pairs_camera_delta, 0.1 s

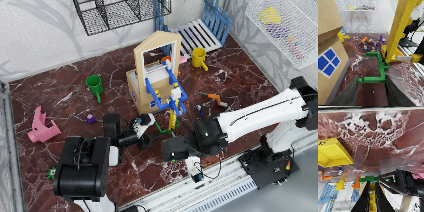R 67 129 789, -24 11 96, -91 32 -26, 12. L -6 84 859, 87 -23 44, 43 78 -46, 52. Camera 857, 0 -51 -86

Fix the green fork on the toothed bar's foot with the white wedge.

R: position x=+8 y=-2 z=+3 rotation rx=+2.0 ry=+2.1 rz=-3.2 grip=-12 | L: position x=+0 y=+0 z=+0 rotation rx=+0.1 ry=+0.0 rz=+0.0 grip=-41
